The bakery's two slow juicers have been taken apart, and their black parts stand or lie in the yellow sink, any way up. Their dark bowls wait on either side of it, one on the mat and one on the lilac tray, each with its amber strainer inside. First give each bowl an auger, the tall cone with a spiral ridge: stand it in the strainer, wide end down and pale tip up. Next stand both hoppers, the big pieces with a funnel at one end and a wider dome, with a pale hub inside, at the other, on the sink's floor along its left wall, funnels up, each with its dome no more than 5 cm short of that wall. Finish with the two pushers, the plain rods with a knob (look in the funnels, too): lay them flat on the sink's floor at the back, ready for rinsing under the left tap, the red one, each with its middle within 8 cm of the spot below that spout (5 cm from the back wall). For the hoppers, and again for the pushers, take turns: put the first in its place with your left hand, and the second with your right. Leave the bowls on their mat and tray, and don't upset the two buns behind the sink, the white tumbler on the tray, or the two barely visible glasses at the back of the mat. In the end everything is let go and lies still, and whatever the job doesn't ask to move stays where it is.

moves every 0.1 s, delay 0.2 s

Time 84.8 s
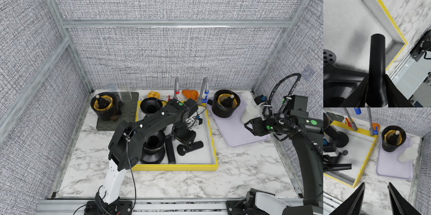C552 R594657343478577560594501534050 L531691336532593481562465430036

L486491553521468511490
L485490550520468511490
L485495546519468510490
L485499543518467510490
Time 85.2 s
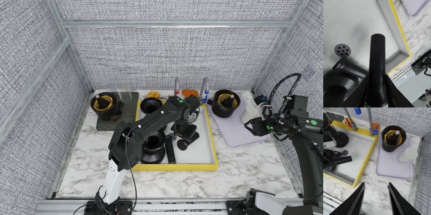C552 R594657343478577560594501534050 L530687343527596496579475445036

L484509540516467511490
L484514539516467512490
L483521542517467513490
L482528545517467514490
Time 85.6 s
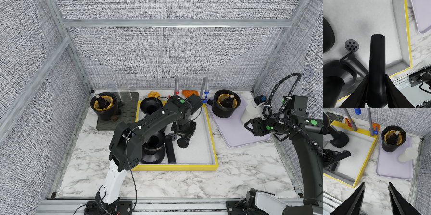C552 R594657343478577560594501534050 L529686345521598505592482466036

L480535552519468514490
L478540559520469515490
L476538565523471514490
L474534568524472513490
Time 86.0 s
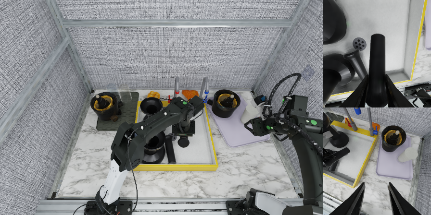C552 R594657343478577560594501534050 L527690349511598514599490490035

L477525560522479511490
L475521560522481511490
L475520557521483511490
L477518553520485510490
